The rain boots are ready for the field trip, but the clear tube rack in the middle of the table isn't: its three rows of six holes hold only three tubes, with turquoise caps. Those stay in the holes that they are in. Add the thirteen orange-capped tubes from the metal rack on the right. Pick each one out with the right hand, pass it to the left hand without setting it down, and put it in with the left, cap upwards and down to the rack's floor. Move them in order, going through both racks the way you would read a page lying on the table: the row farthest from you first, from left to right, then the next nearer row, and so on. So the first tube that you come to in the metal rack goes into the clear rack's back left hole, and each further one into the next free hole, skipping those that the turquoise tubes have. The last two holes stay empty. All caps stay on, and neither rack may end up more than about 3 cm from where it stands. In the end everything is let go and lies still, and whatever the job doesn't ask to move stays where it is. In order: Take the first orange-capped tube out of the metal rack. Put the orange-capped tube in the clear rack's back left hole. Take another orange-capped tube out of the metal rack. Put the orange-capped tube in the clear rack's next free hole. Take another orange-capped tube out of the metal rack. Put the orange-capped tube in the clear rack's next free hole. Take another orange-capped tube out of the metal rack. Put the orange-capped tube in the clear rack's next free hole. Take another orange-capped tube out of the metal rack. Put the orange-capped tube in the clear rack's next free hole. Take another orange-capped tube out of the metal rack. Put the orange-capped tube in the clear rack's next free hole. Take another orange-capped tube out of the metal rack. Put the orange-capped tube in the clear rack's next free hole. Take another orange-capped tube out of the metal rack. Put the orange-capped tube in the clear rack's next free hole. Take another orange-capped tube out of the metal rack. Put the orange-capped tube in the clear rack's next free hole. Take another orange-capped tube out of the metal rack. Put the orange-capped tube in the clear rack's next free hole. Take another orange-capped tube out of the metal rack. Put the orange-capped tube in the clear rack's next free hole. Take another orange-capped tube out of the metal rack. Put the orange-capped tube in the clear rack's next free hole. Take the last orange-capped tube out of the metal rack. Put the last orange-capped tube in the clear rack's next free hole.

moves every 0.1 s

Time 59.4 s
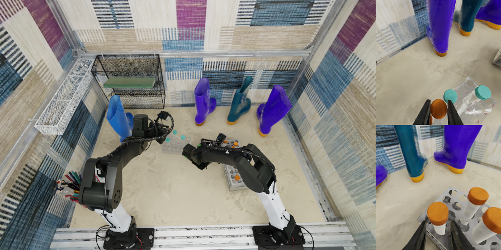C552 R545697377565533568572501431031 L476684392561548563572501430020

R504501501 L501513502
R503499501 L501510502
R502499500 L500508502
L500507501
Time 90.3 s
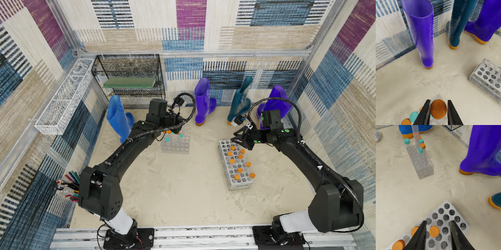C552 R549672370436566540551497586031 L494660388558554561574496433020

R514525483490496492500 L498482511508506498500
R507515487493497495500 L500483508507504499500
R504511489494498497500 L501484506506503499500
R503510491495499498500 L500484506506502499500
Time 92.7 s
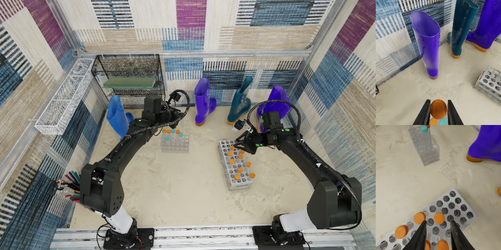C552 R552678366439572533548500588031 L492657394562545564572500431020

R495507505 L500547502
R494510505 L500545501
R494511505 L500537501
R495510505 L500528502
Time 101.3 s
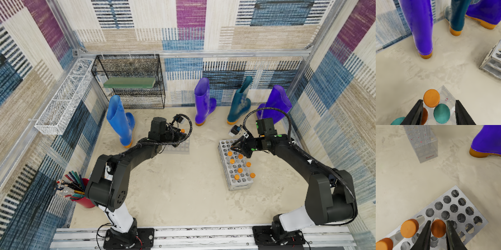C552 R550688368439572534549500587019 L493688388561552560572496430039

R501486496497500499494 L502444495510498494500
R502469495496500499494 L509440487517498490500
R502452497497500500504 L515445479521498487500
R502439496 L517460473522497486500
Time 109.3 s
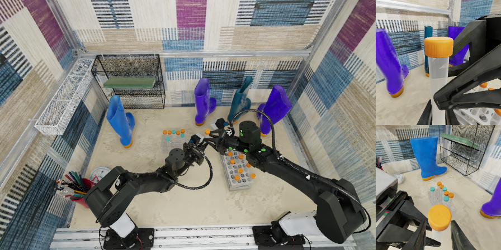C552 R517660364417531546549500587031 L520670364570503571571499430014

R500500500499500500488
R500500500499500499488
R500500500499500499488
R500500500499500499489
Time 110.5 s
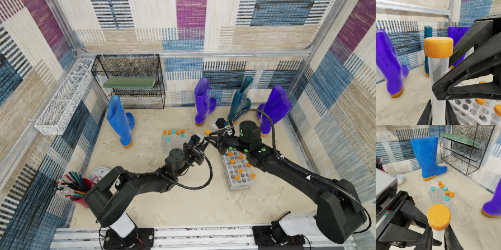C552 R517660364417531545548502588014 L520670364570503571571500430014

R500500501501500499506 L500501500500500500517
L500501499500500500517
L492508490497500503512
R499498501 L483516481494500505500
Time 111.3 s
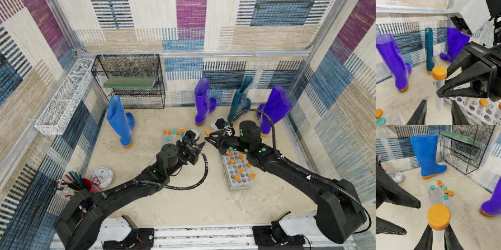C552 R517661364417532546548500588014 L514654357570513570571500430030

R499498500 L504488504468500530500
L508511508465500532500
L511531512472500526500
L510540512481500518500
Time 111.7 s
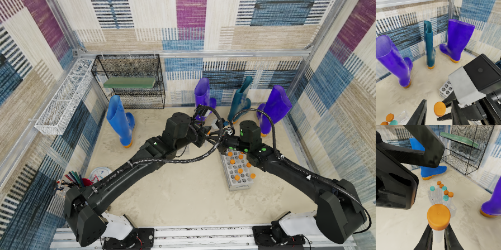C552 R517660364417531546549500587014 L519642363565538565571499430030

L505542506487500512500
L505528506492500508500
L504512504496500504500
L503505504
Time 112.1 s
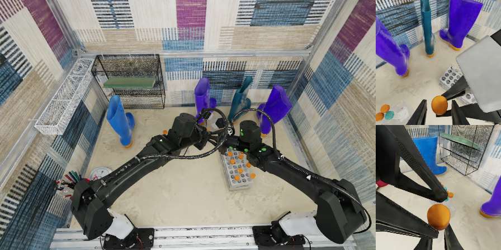C552 R517660364417531546549500587014 L519650363562548562571499430030

L503503503
L503503503
L503503503
L502504503
L502505503
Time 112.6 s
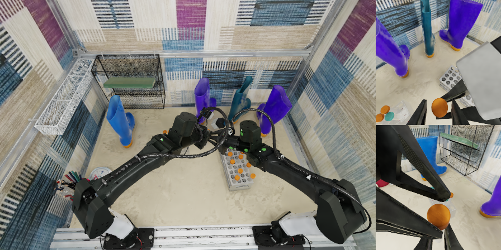C552 R517660364417531546549500587014 L520650364562549562571499430030

L501505501
L500503501
hold
hold
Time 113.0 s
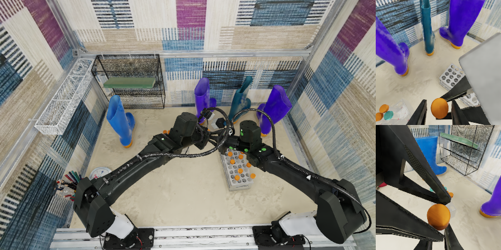C552 R517660364417531546549500587014 L520652364561550561571499430030

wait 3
R500501500500500500504 L500499500500499500494
L500499500500500500494
L500499500500500500488
L500500500500500500488
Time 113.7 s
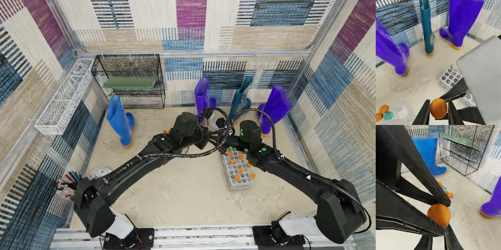C552 R517660364417531546549500587014 L520651364561550561571499429021

R500502500 L500500500500500500488
R500502500 L500500500500500500489
L500500500500500500494
R500502500 L500500500500500500494
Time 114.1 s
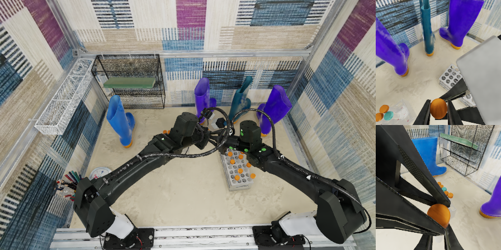C552 R517660364417531546549500587014 L520651364561550561571499429020

R500502499 L500500500500500500494
R500502499 L500500500500500500504
hold
hold
hold
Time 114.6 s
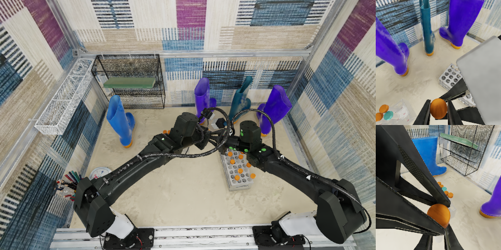C552 R517660364417531546549500587014 L520651364561550561571499429020

R500501500499500500517
R501501500499500500517
R510501495499500499512 L492500505
R520502490499499498500 L484500510
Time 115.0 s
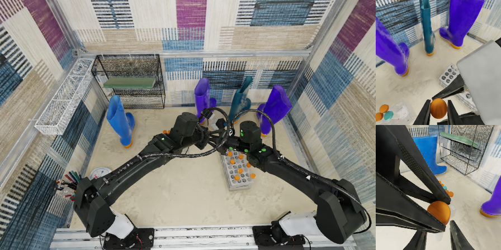C552 R518661364417532546549501587030 L520651364561550561571499430020

R538508486496496491500 L471500525
R550509484493493484500 L463501536
R553516484490489477500 L462502546
R550522483487485472500 L467504551500505499500
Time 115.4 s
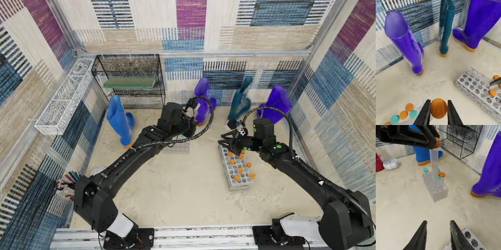C552 R535664363423547544549498587030 L506651379557550565576499435020

R543530481487484473500 L475511543500507499500
R537540478485485475500 L481516533500507499500
R527539475487487482500 L491513518500508498500
R519528479491490487500 L497506512502507498500
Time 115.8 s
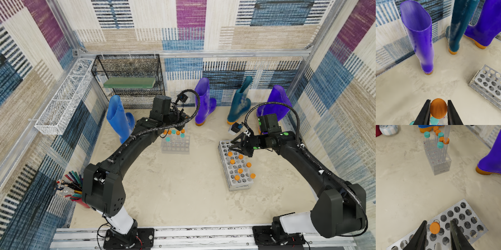C552 R546675360433568529539500592030 L498658390558552563575497434020

R510512487496493493500 L502498506503506497500
R505503493498495496500 L503494503504505498500
R502499497499497498500 L504493502504504498500
R502497499 L502494502503503498500
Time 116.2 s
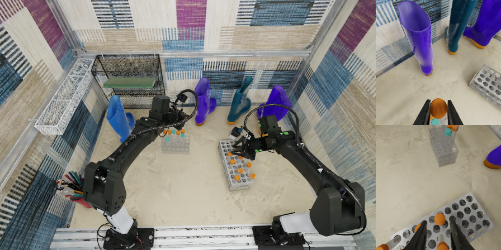C552 R547678357435572524535500594030 L498658391560551562573497432020

R501496500 L502495502503503498500
R501496501 L502496502502503499500
R501496501 L501497501502502499500
hold
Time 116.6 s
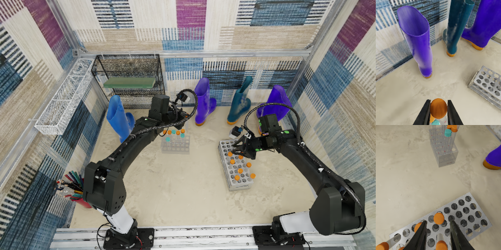C552 R548677358435572524534500594030 L499657391561549562572497431020

hold
hold
L499502500
L499503500
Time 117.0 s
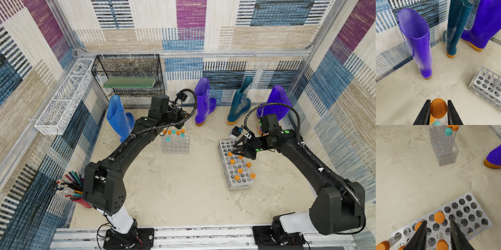C552 R548677357435572523534500594030 L499656392562548562571498430020

L500503500
L500503499
L500503499
L500502499
L500503499
R499499501 L501513501501500500509
R499499502 L502523503502500499500
R497503503501500501500 L501533502
R494508504 L502533503
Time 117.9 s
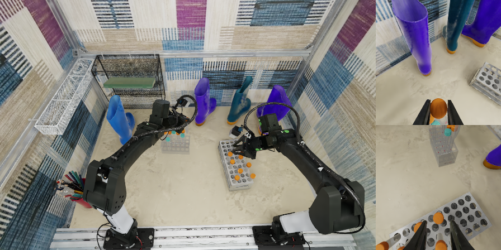C552 R548676358435572524534500594030 L499665391562550561572497430020

R493512503 L502526504
R493518501 L502520504503500499500
R494521498 L502515504503500499500
R495520498 L502513503503500499500
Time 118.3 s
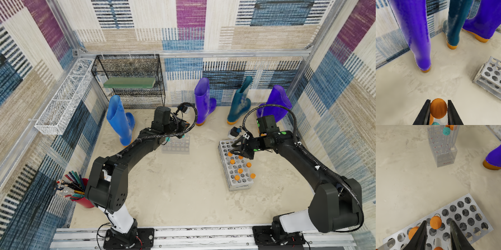C552 R547680359434571525534499594030 L499673391562549561572497430020

R496518498 L501516503
R497516498 L501520502
R497515497 L502520502
R497514497 L501518501
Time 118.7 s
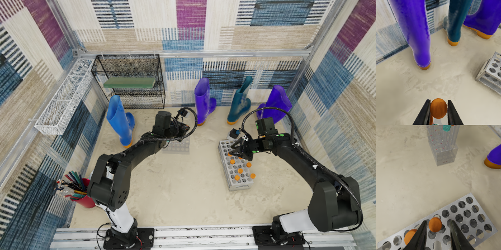C552 R547683360434571525534499594030 L499680391562549561572497430020

R497514497 L501512502
R497512497 L501509501
R498511496 L501507501
R498510496 L501508500500500500500
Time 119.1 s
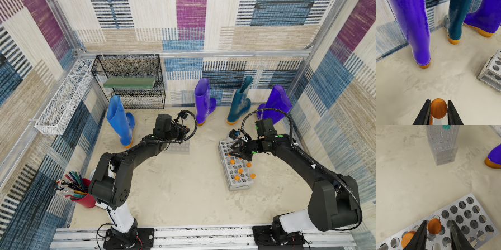C552 R546684360434571525534498594030 L499684391562548562572498430020

R498511495 L501509500
R498511495 L501510500
R498511494 L500510499
R498510495 L500508499
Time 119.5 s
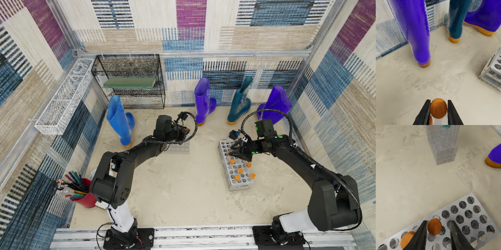C552 R546685360434571525534498594030 L499685392562548562572498430020

R498509495 L500506499
R498508495 L500506499
R498508495 L500506499
R499507496 L500506498
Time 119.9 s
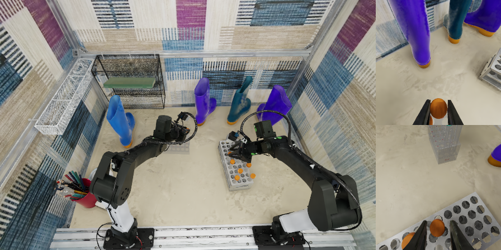C552 R546686359434571524534500594030 L499686392562547562571498430020

R500503498 L500506498
L500505498
L500505498
L500505498
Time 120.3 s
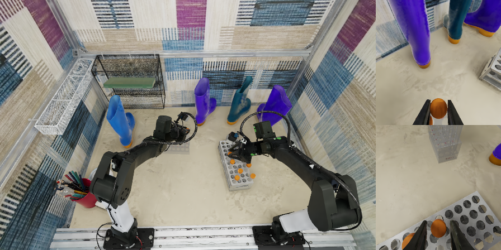C552 R546687358434572524534500594030 L499686392562547562571498430020

L500505498
L500505498
L500505498
L500505498
L500505498
L499505498
L499504499
L499504499
L500504498
L499504499
R500500500499500500494 L499504499498500501520
R500500500499500500494 L499504499498500501520
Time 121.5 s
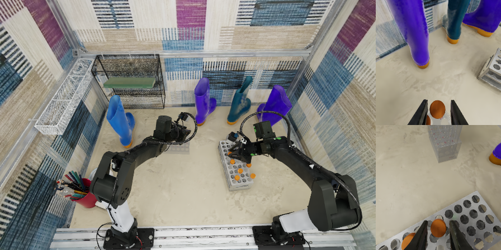C552 R546687358435572524535500594027 L500686391563547562571498429033

R500499500499500500488 L499503498498500501512
R500499500499500500488 L497501499497499501500
R500500500499500500488 L497491498
R500500499499500500489 L496481497
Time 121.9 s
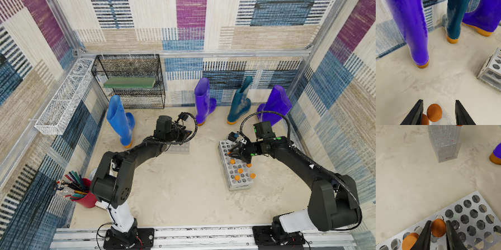C552 R546687358435572524535500594019 L500686391563548561571497429039

R500493498498500500494 L497467492501499499500
R501486496497500500494 L498453487505498496500
R502469495497500500494 L503449477511498492500
R503455495498500500504 L509446471518498488500
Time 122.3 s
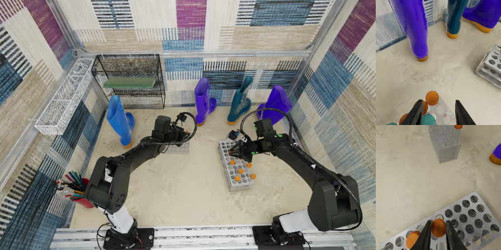C552 R546683358435573522535502594019 L497685385561552560572495431039

R504443495498501500500 L515447467523499484500
R505437494498502500500 L518442470527499481500
R505432494498505500500 L517438473529498479500
R505430495497508499500 L517433474531497478500
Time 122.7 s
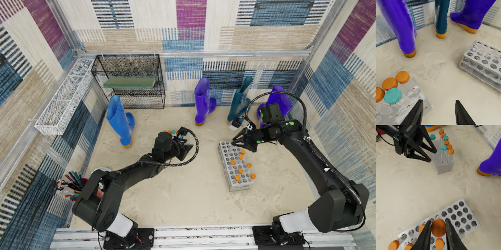C552 R546661359435571526536500593019 L502686370565543563571495430039

R488440501498511500500 L517431473531497477500
R471453507498512500500 L516430472531496476500
R449485510495511500500 L515433477529496477500
R440506517495511500500 L515436480527496477500
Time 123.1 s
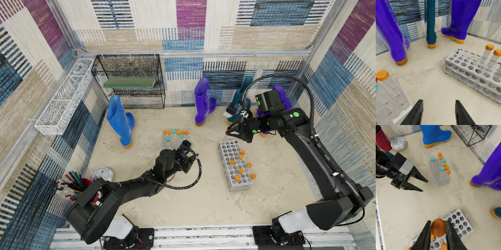C552 R534645359436571529541499591019 L507684358569527567570499428039

R445515520496511500500 L514438493523497480500
R453511522500511500500 L512443502519497482500
R468502522503509501500 L512448512516497485500
R476495519505507502500 L513454516513498487500
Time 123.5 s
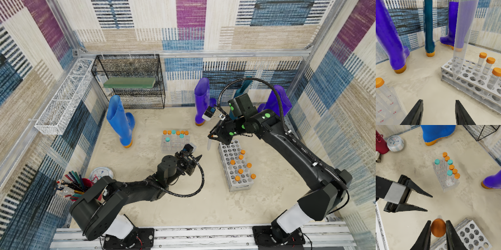C552 R519652360439574528545503589019 L511683356569519569571500429039

R487491517505505503500 L517451519513499487500
R492491514505504503500 L519448520513499487500
R496493513504503502500 L518448519513500487500
R496493512504502502500 L518451518512500487500
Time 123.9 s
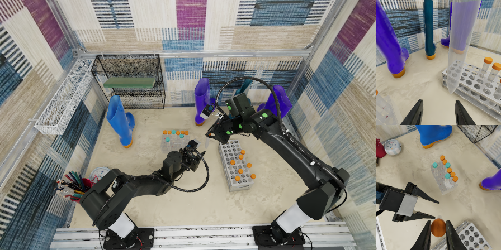C552 R518651362439574530547503588019 L515682361569518570571500430039

R496494511504502502500 L515452515512500488500
R496494510504502502500 L514452513512500488500
R497496509503501502500 L510452509512500488500
R497497506 L508452506512500488500
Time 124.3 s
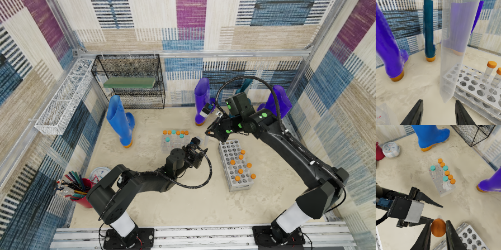C552 R517650363439572533548501588019 L518682364569518570571500430039

R498498504 L506453504512500488500
R500498501 L505452504512500488500
R501499500 L505453504512500488500
L505453504511500488500
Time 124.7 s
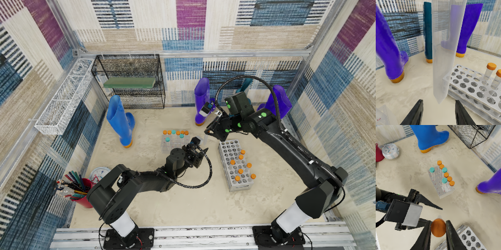C552 R517650364438571533548501588019 L518680365570515570571500430039

L505457503511500489500
L503465502509500491500
L500475500506500494500
L499483500504500496500
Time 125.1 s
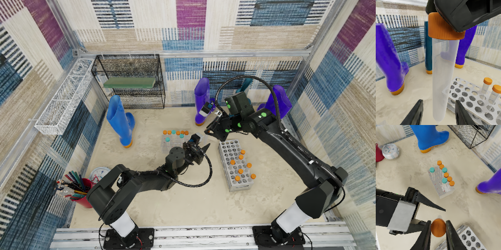C552 R517650364438571533548501588019 L520672365570506571571500429039

L499489500502500498500
L500495500
hold
L499503500
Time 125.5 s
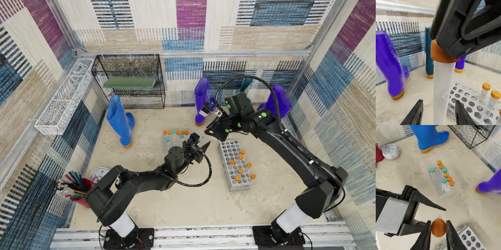C552 R517650364438571533548501588020 L520669366570502571571500430039

L499504500
L499503500
L500504500
L500504500
L500504500
L500504500
L500502500
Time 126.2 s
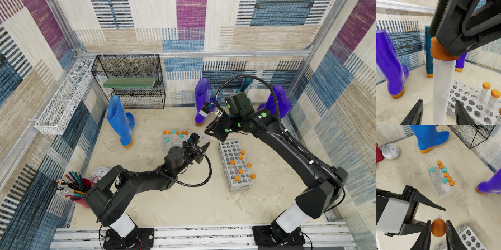C552 R517650364438571533548501588020 L520670365570503571571500430039

hold
hold
hold
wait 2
L500500500501500500494
